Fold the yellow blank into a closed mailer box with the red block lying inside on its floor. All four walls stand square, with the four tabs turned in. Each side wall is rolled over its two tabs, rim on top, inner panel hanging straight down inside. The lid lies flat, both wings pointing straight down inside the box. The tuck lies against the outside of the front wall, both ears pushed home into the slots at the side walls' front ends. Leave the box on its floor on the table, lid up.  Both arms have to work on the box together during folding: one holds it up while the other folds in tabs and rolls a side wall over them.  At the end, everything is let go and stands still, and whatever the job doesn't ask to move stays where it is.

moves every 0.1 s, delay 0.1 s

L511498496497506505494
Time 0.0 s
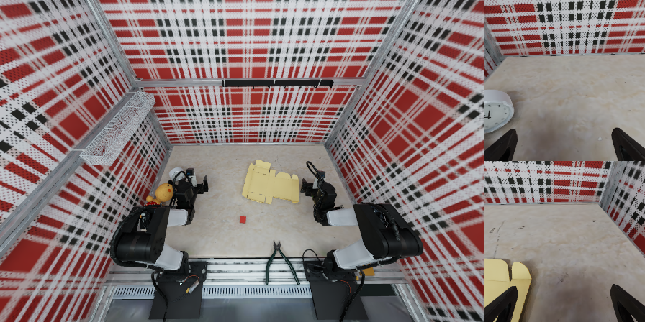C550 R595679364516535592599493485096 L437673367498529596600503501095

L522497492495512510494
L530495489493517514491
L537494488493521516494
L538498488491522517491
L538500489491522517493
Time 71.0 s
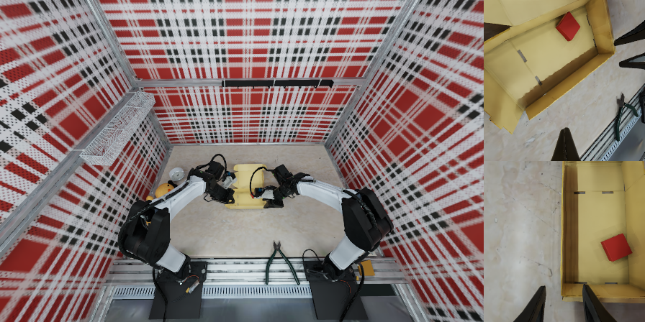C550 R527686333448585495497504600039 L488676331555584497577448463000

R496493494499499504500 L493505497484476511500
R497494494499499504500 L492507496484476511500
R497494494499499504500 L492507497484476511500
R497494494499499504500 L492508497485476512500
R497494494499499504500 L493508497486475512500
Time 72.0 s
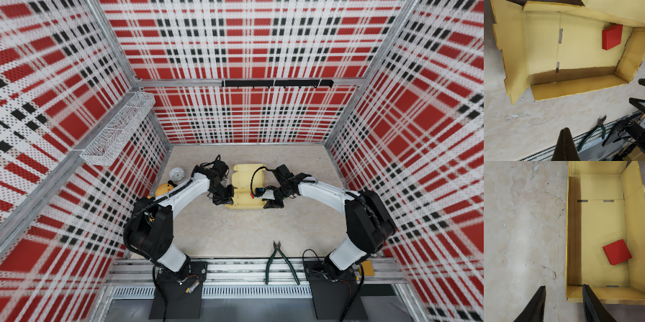C550 R526684332445583494496504600039 L487677331544589495589457514000

L495504498499498505500
L495504498499499505500
L495504498499499504500
L495504498500500504500
L495504498500500504500
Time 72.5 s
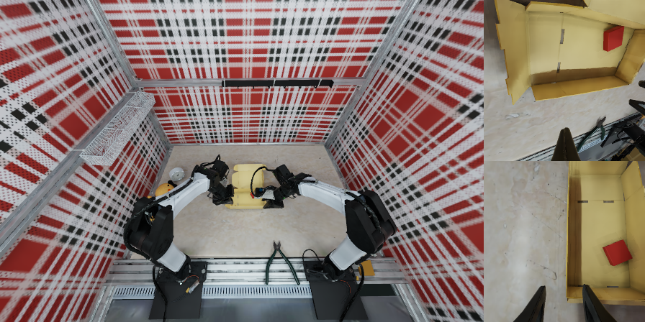C550 R526684331445583494496504600039 L487677331544590495589457516000

L495504498500500504500
L495504498500500504500
L495504498500499504500
L496504498499499504500
L496503498499500503500
L497503497499500503500
L497503497499500503500
L497503498
L497503498
L497503498
L497503498
L497503498
L498503498
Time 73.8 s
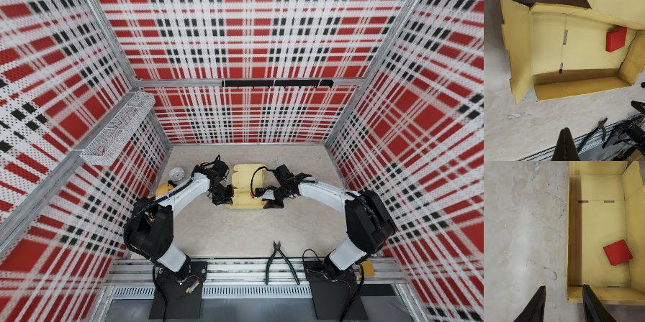C550 R526684331445583494496504600039 L486678331542590495590459516000

L499502499
hold
hold
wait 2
R493508501501501501500
R486516501501502501500
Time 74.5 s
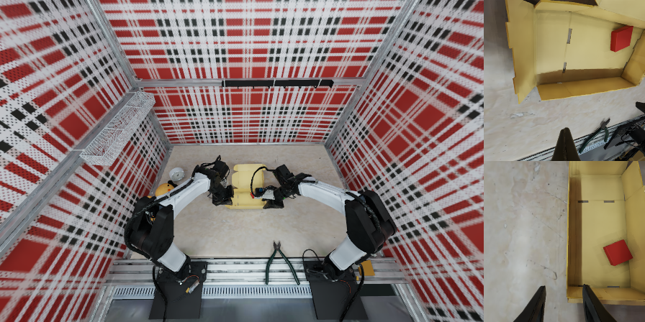C550 R526684331445583494496504600039 L486678330541591494590461516000

R480522502502503501500
R475526503502504501500
R479528505501504499500
R485528507501504498500
R492521509501504498486
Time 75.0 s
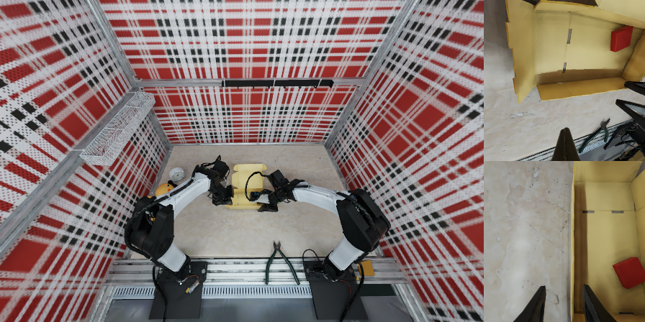C550 R519690330442581496496503600039 L486678330541591494590461516000

R496515508501503497486
R499512506501503497492
R500512504500502496500
R500512503500502496500
R501512502500502496500
